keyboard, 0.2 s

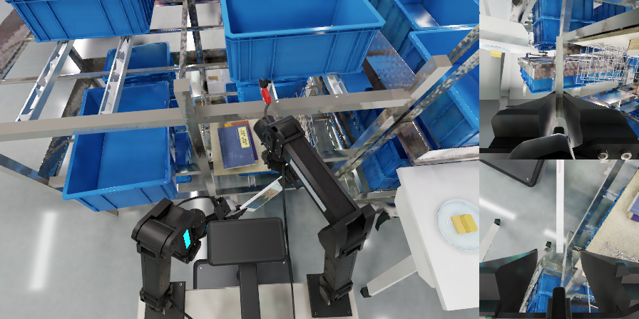R 127 769 269, 14 99 -6, -49 12 86, 47. L 15 895 189, 86 22 45, -49 12 87, 8. Camera 979, 0 92 38, 100 0 0

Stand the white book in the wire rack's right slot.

R> d2 f8 s1 x1 L> x8
